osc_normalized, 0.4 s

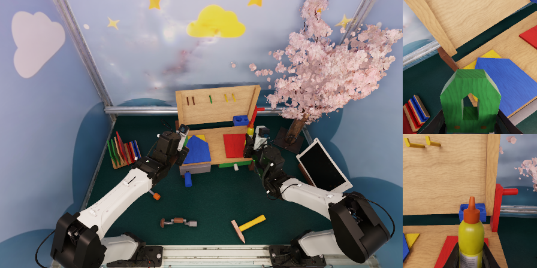R 400 -147 246, 98 16 -7, 16 -98 -8, 26. L 356 151 237, 80 -18 -57, -38 -89 -26, 52. Camera -124 68 897, 63 -1 -77, -1 -100 1

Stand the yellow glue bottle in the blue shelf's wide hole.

[0.176, 0.025, 0.048, -0.052, -0.239, 0.039, 1.00, 0.000, -0.242, 0.143, -0.135, -0.204, 0.160, 0.78]
